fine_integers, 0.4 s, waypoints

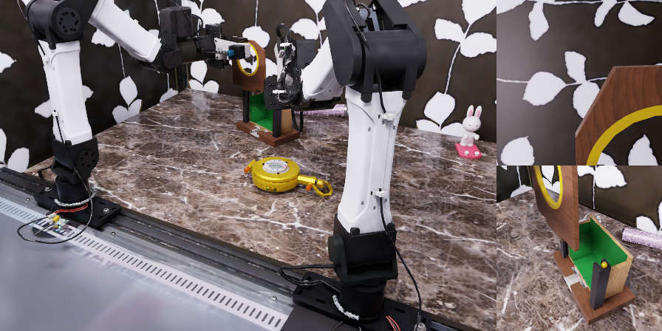R 376 16 189, 72 62 -31, 65 -76 1, 30. L 476 169 267, 88 -48 -1, -4 -5 -100, 11. Camera -500 -400 527, 76 44 -48, 49 -87 -1
37615,1564,18906,-21148,-7912,-15395,2974,47572,16876,26650,-9911,15590,-15983,1133

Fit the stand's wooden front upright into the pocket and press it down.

37616,1566,18882,-21156,-7915,-15386,2992,49199,14673,27887,-8893,15986,-16023,0
